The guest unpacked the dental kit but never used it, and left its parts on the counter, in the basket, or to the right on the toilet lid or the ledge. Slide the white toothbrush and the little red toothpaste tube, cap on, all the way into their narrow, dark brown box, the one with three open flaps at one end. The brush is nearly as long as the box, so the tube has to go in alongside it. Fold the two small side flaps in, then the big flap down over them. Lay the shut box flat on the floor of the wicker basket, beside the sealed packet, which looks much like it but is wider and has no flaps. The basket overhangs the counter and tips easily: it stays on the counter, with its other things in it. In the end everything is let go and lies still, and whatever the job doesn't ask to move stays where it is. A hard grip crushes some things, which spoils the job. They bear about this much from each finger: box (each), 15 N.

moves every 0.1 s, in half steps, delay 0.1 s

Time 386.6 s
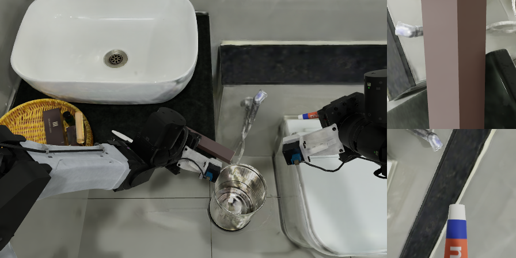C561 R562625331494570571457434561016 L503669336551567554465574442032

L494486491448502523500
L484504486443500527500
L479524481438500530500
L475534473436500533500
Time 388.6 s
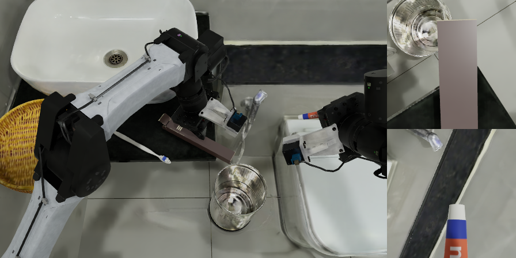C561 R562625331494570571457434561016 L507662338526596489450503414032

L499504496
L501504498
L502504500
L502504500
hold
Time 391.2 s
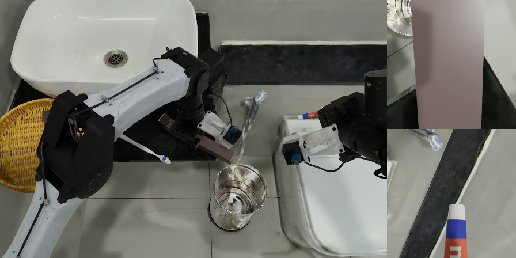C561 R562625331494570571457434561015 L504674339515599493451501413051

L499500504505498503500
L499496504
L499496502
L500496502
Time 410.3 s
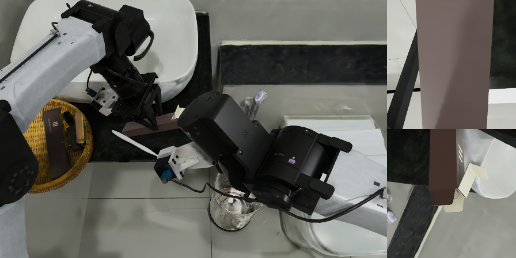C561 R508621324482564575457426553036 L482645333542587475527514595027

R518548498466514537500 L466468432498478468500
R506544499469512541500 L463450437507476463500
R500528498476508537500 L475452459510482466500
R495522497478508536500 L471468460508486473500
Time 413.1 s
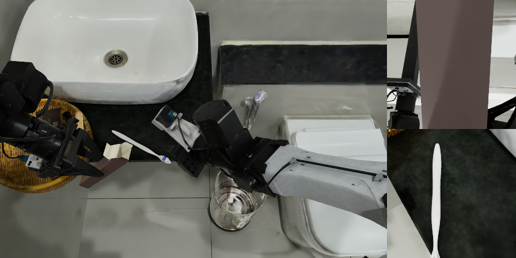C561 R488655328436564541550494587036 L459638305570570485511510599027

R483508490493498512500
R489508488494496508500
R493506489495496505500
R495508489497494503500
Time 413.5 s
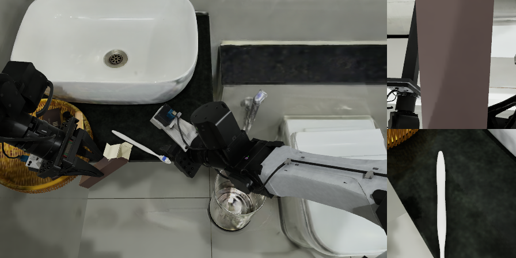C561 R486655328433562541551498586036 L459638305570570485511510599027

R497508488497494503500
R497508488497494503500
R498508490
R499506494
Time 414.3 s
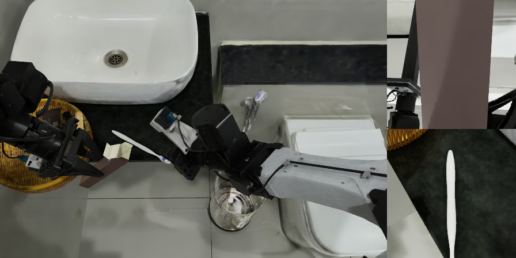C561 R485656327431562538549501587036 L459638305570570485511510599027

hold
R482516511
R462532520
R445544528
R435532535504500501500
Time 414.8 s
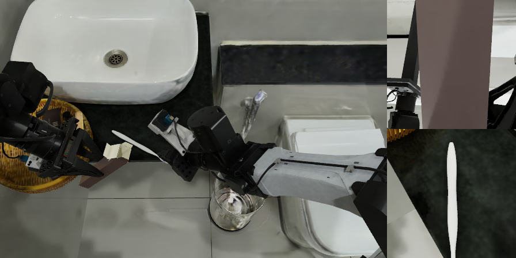C561 R483662327432564536548502587036 L459638305570570485511510599027

R450502531507500504500
R455496532510502506500
R460500531508502506500
R462506528507502504500
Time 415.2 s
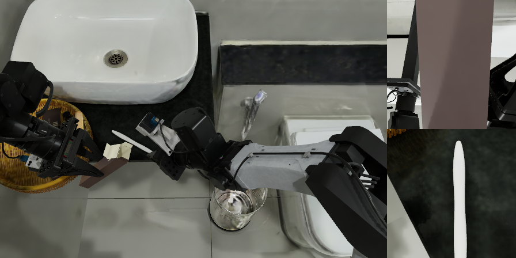C561 R476668330432564535547502588036 L459638305570570485511510599027

R470512522505502503500
R476506519505504503500
R478502518507504504500
R482494517507504504500
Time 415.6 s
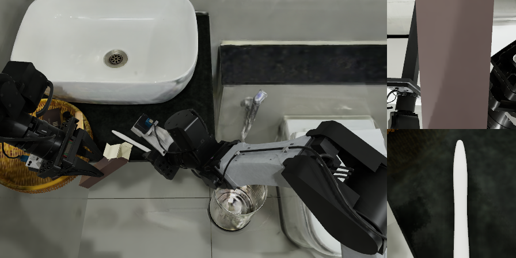C561 R473673332432564535547502588036 L459638305570570485511510599027

R484494517507502504500
R484494517505502503500
R482498517505502503500
R482502517505504503500
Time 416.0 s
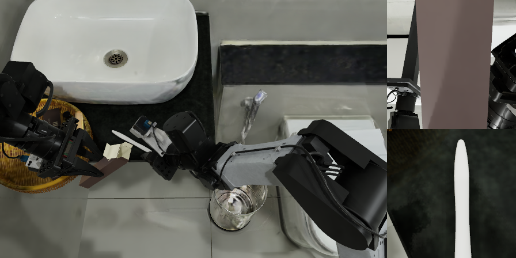C561 R472675332431564535547502588036 L459638305570570485511510599027

R484502517505504503500
R487496514505504503500
R488492511
R492492510
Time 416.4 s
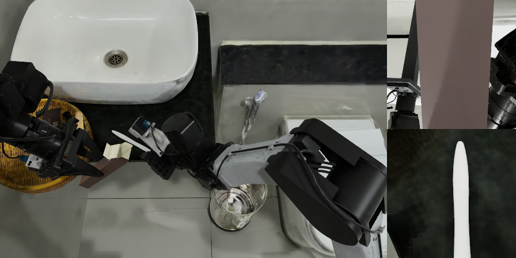C561 R471676333431563535547502588036 L459638305570570485511510599027

R492492510
R492492510
R492492510
R494494508
R495496505
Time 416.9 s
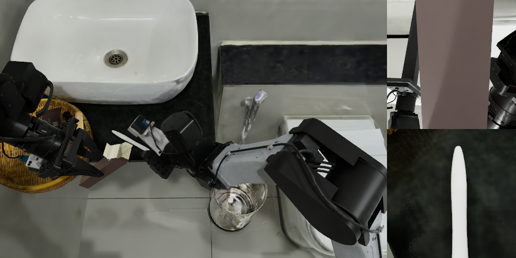C561 R470676334430562536547501588036 L459638305570570485511510599027

hold
hold
hold
hold
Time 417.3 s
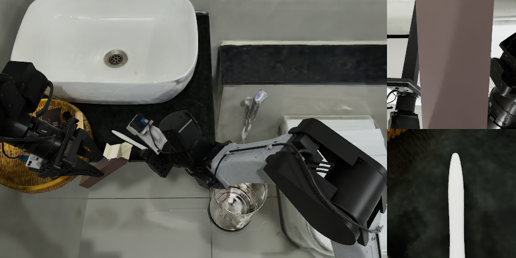C561 R469675334431562537548501588036 L459638305570570485511510599027

hold
R501504498500500498495
R501506498500500498495
R501504498500500498490
R502504500500500498490
R502502500500500500490
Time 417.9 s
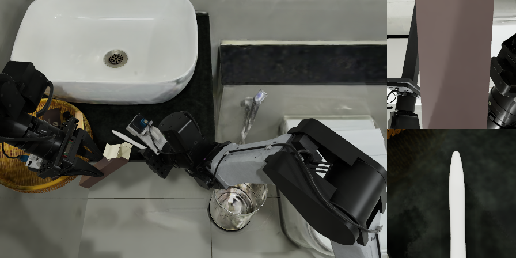C561 R469675334431562537548501588026 L459638305570570485511510599027

R500502500500500500490
R500502500500498500490
R500500500500498500492
R500500500500500500494
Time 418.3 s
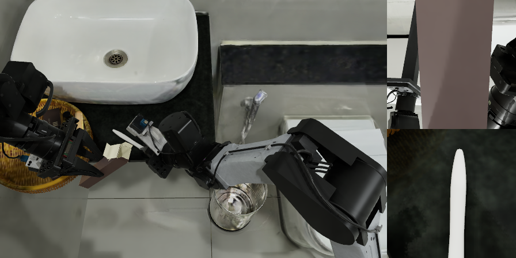C561 R470676334431562537548501588011 L459638305570570485511510599027

R500500502502500500495
R500498502502500500495
R500488500500500500495
R500476500500500500505
R502448500
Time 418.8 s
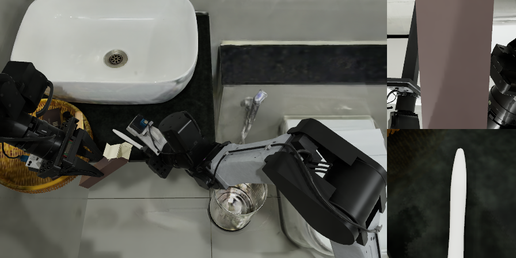C561 R470676334431562537548501588010 L459638305570570485511510599027

R504418499
R528402497505498497500
R548392500509496494500
R560404499512494491500
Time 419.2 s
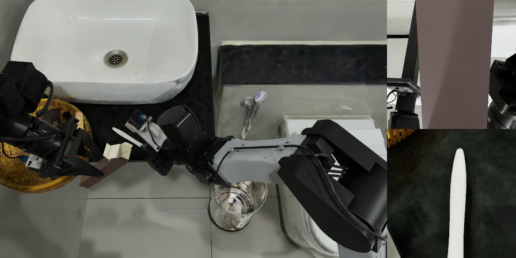C561 R471669333432564536548500588010 L459638305570570485511510599027

R578432497511494485500
R590454489507492480500
R599466483506490476500
R572474482504490483500
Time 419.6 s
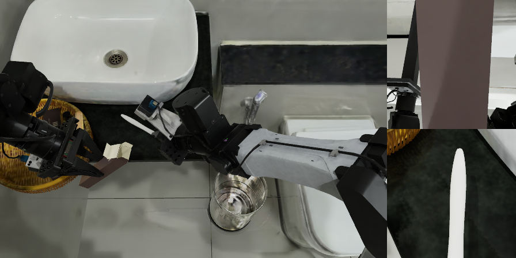C561 R482656335437566539546492588010 L459638305570570485511510599027

R569468480504488483500 L510492516501502504500
R571466478506486482500 L519484532504502509500
R587458478505486478500 L527476549505504513500
R567462481505488486500 L519484541503502512500
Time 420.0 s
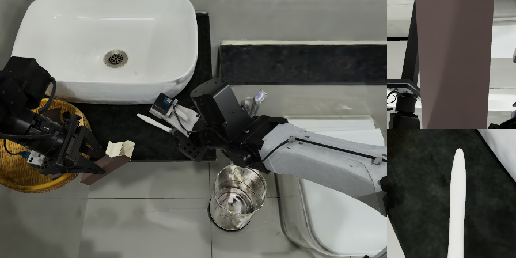C561 R491652335441570539543486589010 L461637307568572485513508599027

R566462477504486484500 L519494541502500514500
R570464474503484481500 L519498543500498516500
R582454475505484478500 L528494555502500518500
R561454480504488484500 L520496545502500514500
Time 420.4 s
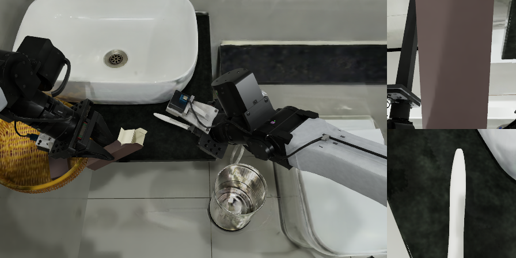C561 R501647334446575539538480591010 L464634313564576486515506599027

R555442480507484486500 L517504543502498514500
R558440477504482483500 L518512545502500516500
R575434477505480478500 L527514557505502519500
R556444477504484484500 L522512546504500516500
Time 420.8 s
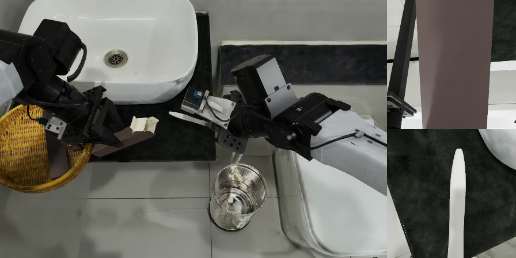C561 R510640333451578538531475592010 L468634319559580487516504599027

R552442470503480481500 L520520545504500516500
R553442466500478477500 L519526549504500517500
R560432468501476473500 L525530560506500517500
R558422467501474471500 L531538564509502518500
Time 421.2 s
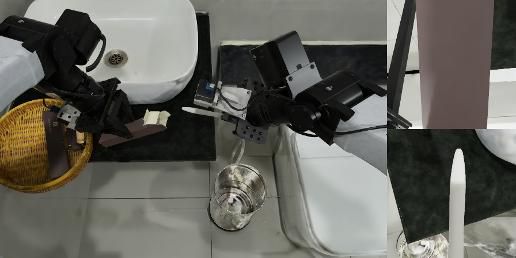C561 R517631333455582537521470593010 L472636324552584487518504598027

R554422460498472468500 L531544566509502518500
R547438459496474468500 L526538563511500518500
R542450461491474463500 L516528547509498512500
R537462460486474462500 L506516532506498509500
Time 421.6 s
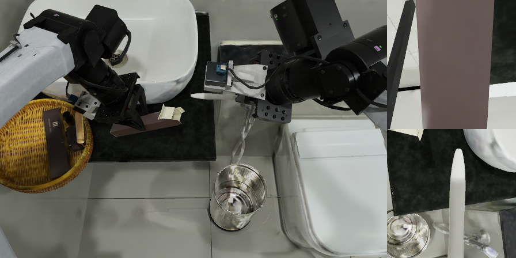C561 R521614332460584537507463593010 L476641331545588488520503598027

R531462461487476464500 L503508522505498505500
R517490463487482472500 L505506519
R503514462486486479500 L504508517
R492530469487490483500 L506508517
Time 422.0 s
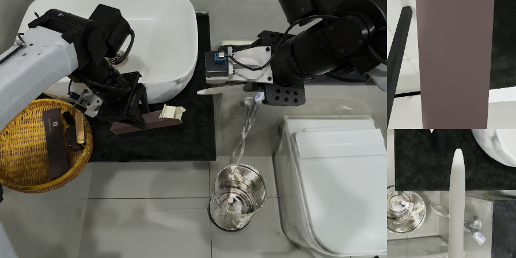C561 R522607330469590531492465593010 L476642333543589489520502598027

R495522479491494488500 L506506515
R495514487496496493500 L504504509
R496508491 L501500506
R494508491
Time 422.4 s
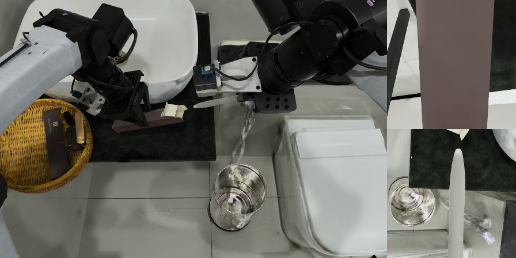C561 R520611329472592528488468594009 L477643335543590490519501598027

R490512494
R489514497
R487516497
R493516496
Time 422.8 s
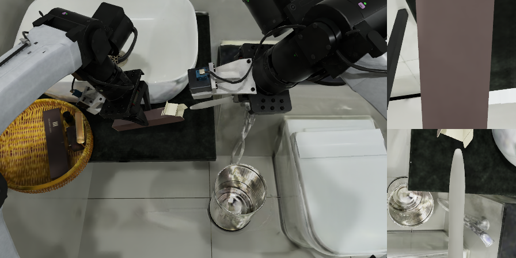C561 R518611329472592528487467594009 L477643335543590491519501598027

R497514495
R502512493
R502510491
R502510491496502499500
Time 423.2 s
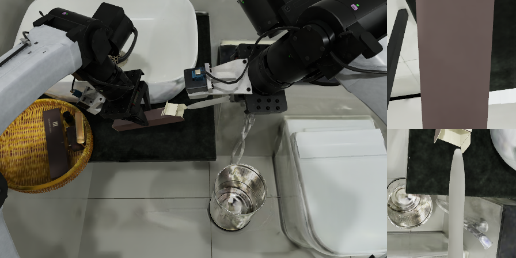C561 R517612329472592529487467593009 L477643335543590491519501598027

R502510491494502500500
R504508491
R502504493
R502502493
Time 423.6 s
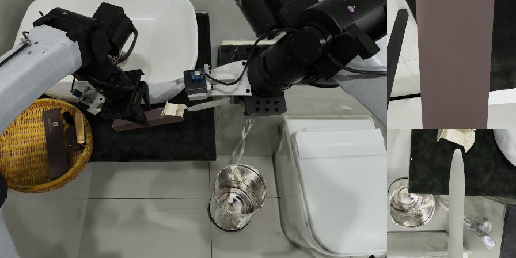C561 R517613329472592527488468594009 L477643335543590491519501598027

R500498494
R501498496
R501498496
R501498496
R501498496
R501498496
hold
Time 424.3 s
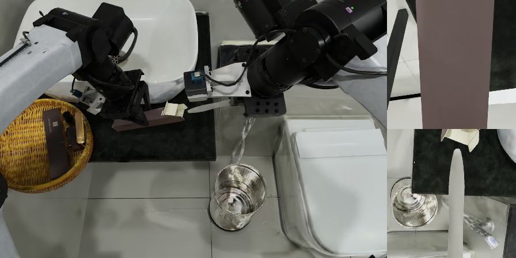C561 R517613328472592526488469594009 L477643335543590491519501598027

hold
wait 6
R499506502503502497500
R495512505
R492516510505504497500
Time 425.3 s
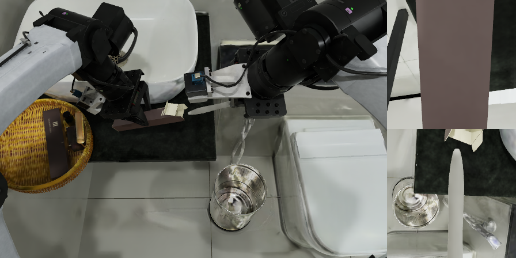C561 R518614328473593525487471595009 L477643335543590491519501598027

R493508514508504498500
R492506517508504498500
R492506518510504498500
R490510519510506498500
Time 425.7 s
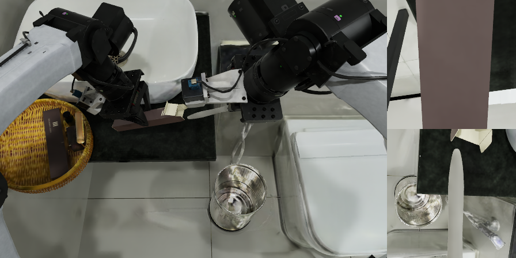C561 R517617328474593525488471595009 L477643335543590491519501598027

R490514519509506496500
R492506518508506498500
R494500518508504498500
R496500516506504499500
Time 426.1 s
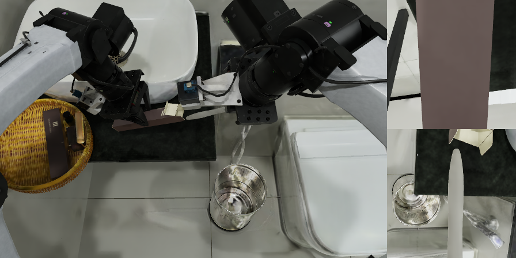C561 R516618328475593527488470595009 L477643335543590491519501598027

R498500515506502499500
R497500513506502499500
R497500513506502499500
R497500511
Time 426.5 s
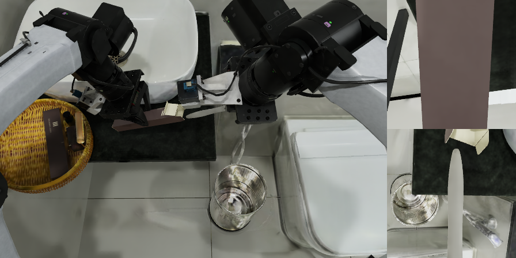C561 R516618329476593528489469594009 L477643335543590491519501598027

R496502509
R497502505
R497504505
R499504502
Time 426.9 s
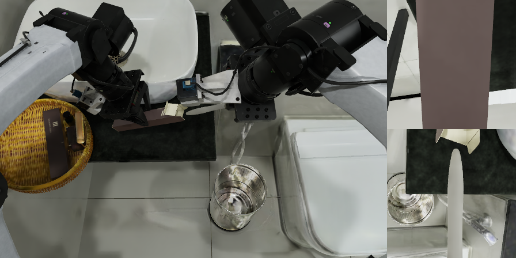C561 R516618330476592530489467594009 L477643335543590491519501598027

R498504500
R498504500
R498504500
hold
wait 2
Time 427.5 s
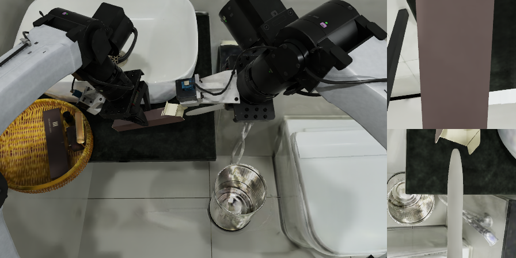C561 R516618330477593530489467594009 L477643335543590491519501598027

hold
R496504501502502501500
R490510502
R488514503
R488514503
R491512504
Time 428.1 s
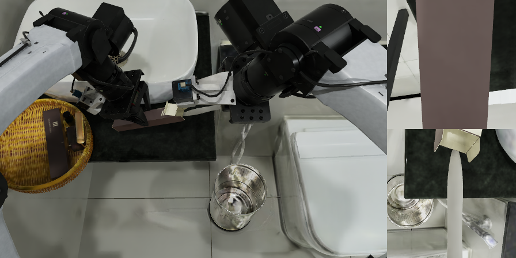C561 R514619330476592531490466594009 L477643335543590491519501598027

R489514505
R487516505
R487518505
R487516505
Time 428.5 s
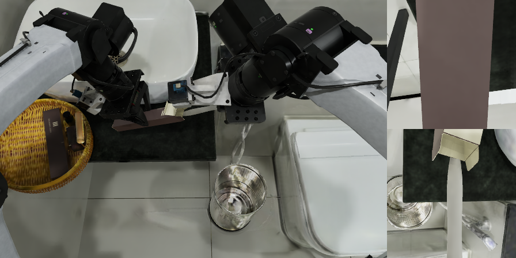C561 R512620331476592531490466594009 L477643335543590491519501598027

R486516503
R490514502
R496510501
R499508502
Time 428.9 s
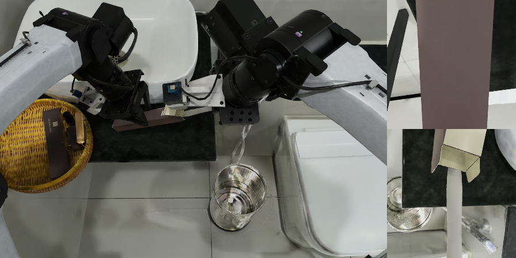C561 R511622331476592531490466594009 L477643335543590491519501598027

R500508502
R500508502
R500508502
R500506500
hold
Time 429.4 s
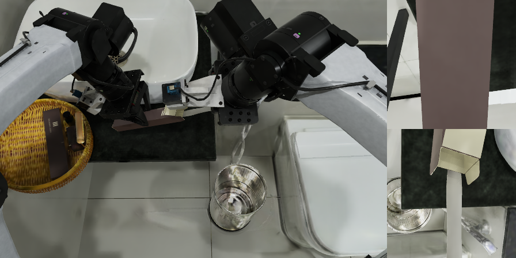C561 R510622331476592531490466593009 L477643335543590491519501598027

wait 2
R508498498
R514494497
R521488495
R527484493
R531476490
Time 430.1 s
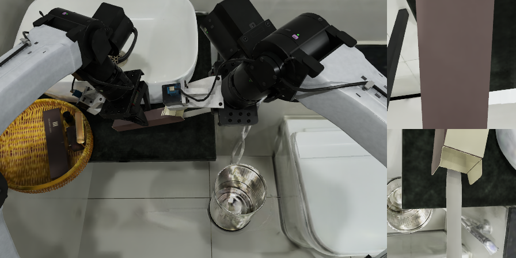C561 R511623331476592531490466594009 L477643335543590491519501598027

R536470487
R530462482
R524454480
R515450480
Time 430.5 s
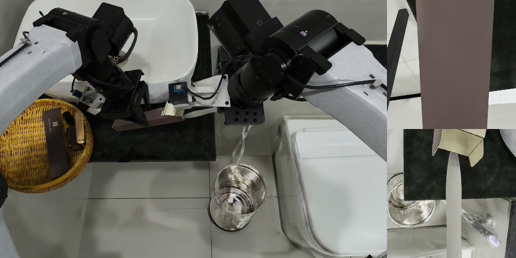C561 R514622331478593530491468594009 L477643335543590491519501598027

R510446483
R507452486503496503500
R507464488
R510476489
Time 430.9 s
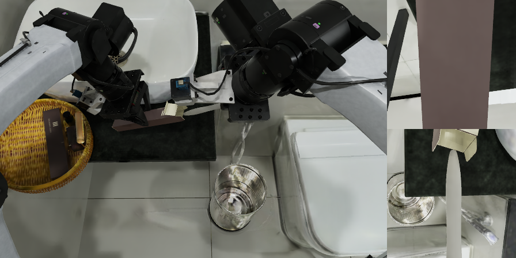C561 R514618330478593531491467594009 L477643335543590491519501598027

R508480490
R506480492
R504480493
R503484495
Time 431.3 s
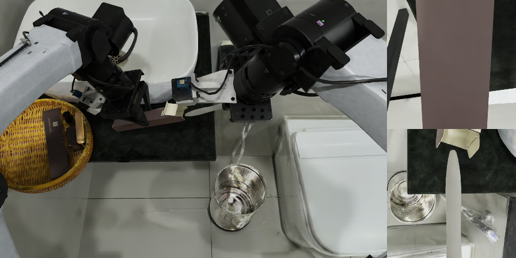C561 R515617329478593530491467594009 L477643335543590491519501598027

R500488494
R501490496
R500494498
hold
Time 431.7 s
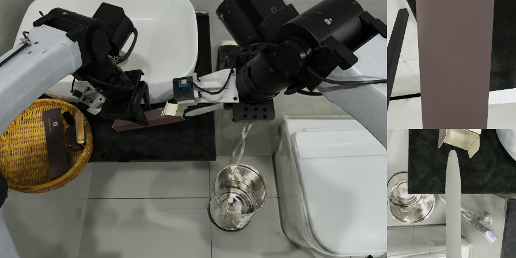C561 R515615328477593530490467594009 L477643335543590491519501598027

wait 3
R495504503503502503500
R491508504504504507500
R487512505504504507500
R485516508501504506500
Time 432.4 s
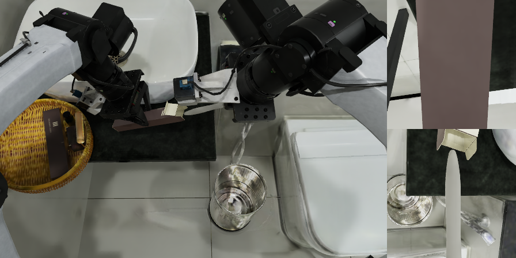C561 R515615328475592531490465593009 L477643335543590491519501598027

R482516509
R479518507
R479522505
R479526505
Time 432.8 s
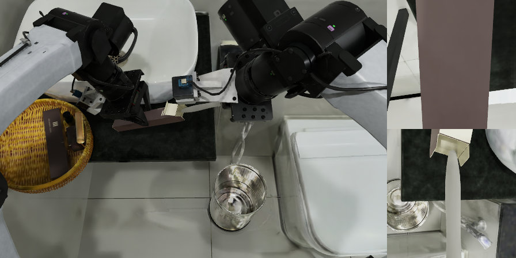C561 R514615329473590533491463593009 L477643335543590491519501598027

R483528506
R487530505
R491530506495502497500
R491530504495502497500
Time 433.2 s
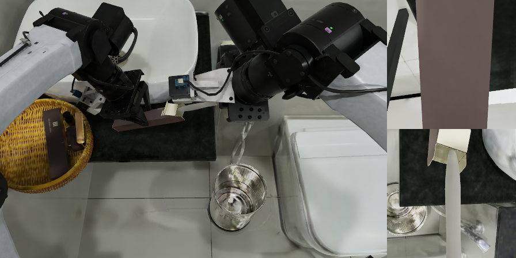C561 R512615329472590534492463592009 L477643335543590491519501598027

R491528504495502497500
R491528504495502497500
R493524504495502497500
R495518503
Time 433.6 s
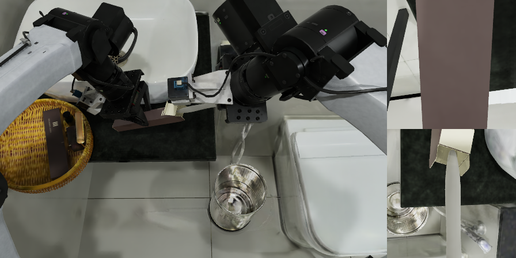C561 R511617329473591533492464593009 L477643335543590491519501598027

R499510502
hold
hold
hold
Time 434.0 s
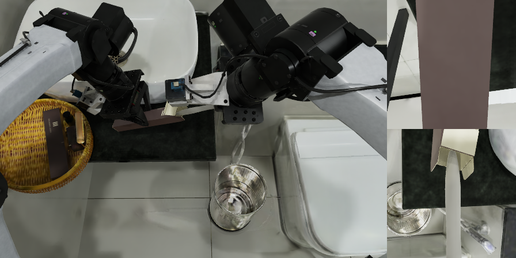C561 R511618330473591532492465593009 L477643335543590491519501598027

R488508503
R476518504
R467526506
R463528509
R464526513
R465524515
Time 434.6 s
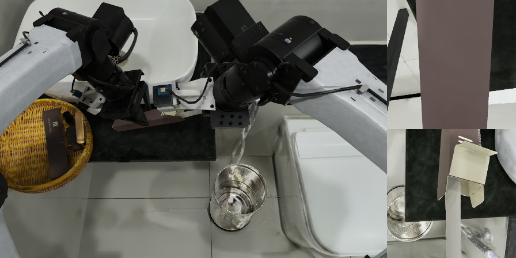C561 R506623330473591531491466594009 L477643335543590491519501598027

R469522514
R473518515
R479514514
R486508512
